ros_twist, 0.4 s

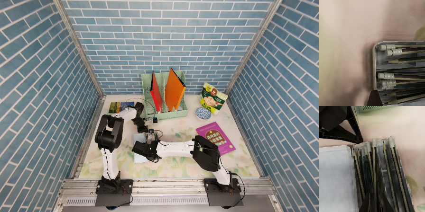R 235 104 60, 65 3 -76, 3 -100 -2, 15. L 339 137 38, -8 -40 -91, -97 -17 16, 0. Camera -123 64 885, 64 -2 -77, -1 -100 1

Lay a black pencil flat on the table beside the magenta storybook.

right_twist: {linear: {x: 0.001, y: -0.001, z: 0.003}, angular: {x: 0.00, y: -0.01, z: 0.00}}
right_gripper: {position: 0.014}
left_twist: {linear: {x: 0.000, y: 0.000, z: -0.001}, angular: {x: 0.01, y: 0.00, z: 0.00}}
left_gripper: {position: 0.000}
